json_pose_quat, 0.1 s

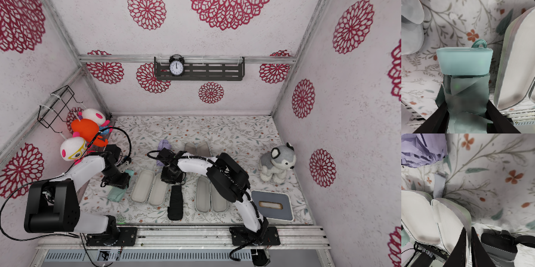R 245 92 29, 2 35 -94, -7 -93 -35, 8. L 214 315 53, -1 1 -100, -24 -97 -1, 53. Camera -140 -68 862, 65 -1 -76, 0 -100 0
{"right": {"position": [0.245, 0.092, 0.029], "rotation": [0.179, -0.983, 0.034, -0.003], "gripper": 0.008}, "left": {"position": [0.214, 0.315, 0.053], "rotation": [0.005, -0.993, 0.122, 0.005], "gripper": 0.053}}

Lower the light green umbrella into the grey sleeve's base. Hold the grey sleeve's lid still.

{"right": {"position": [0.244, 0.090, 0.029], "rotation": [0.176, -0.984, 0.035, -0.003], "gripper": 0.001}, "left": {"position": [0.213, 0.291, 0.084], "rotation": [0.001, -0.995, 0.101, 0.009], "gripper": 0.046}}
